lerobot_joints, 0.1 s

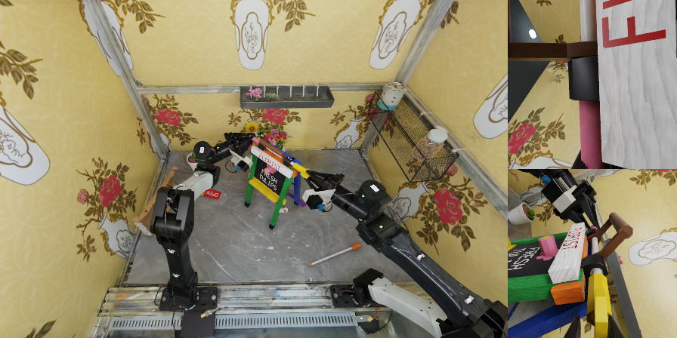R joints 26 51 44 8 -17 -70, 276 -109 365, 71 70 1, 24 -25 94, 20. L joints -13 111 78 64 57 75, 459 71 373, 31 -91 27, 26 -19 -95, 16. Camera -140 64 889, 65 0 -76, -1 -100 -1
{"right_j1.pos": 25.8, "right_j2.pos": 50.7, "right_j3.pos": 44.3, "right_j4.pos": 7.5, "right_j5.pos": -17.1, "right_j6.pos": -70.2, "right_grip.pos": 21, "left_j1.pos": -12.8, "left_j2.pos": 111.5, "left_j3.pos": 77.5, "left_j4.pos": 64.4, "left_j5.pos": 56.6, "left_j6.pos": 75.0, "left_grip.pos": 17}

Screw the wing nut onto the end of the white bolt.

{"right_j1.pos": 25.8, "right_j2.pos": 50.7, "right_j3.pos": 44.3, "right_j4.pos": 7.5, "right_j5.pos": -17.1, "right_j6.pos": -70.2, "right_grip.pos": 15, "left_j1.pos": -12.8, "left_j2.pos": 111.5, "left_j3.pos": 77.5, "left_j4.pos": 64.4, "left_j5.pos": 56.6, "left_j6.pos": 75.0, "left_grip.pos": 15}
